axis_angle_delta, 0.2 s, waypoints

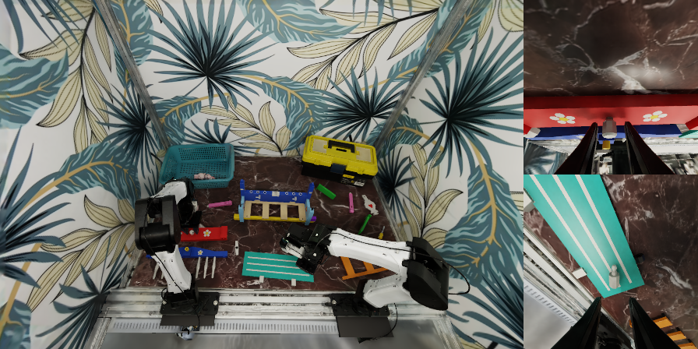R 123 -116 70, 0 0 -100, 87 -50 0, 40. L 261 350 39, -28 -2 -96, 5 -100 1, 38. Camera -114 68 893, 63 -1 -78, 0 -100 2

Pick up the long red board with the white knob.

right position: 0.0 0.0 0.0; rotation: -0.02 0.02 -1.00 0.1; gripper: 4.0
left position: 0.1 0.2 -0.7; rotation: 0.47 -0.81 -0.34 0.7; gripper: 3.8
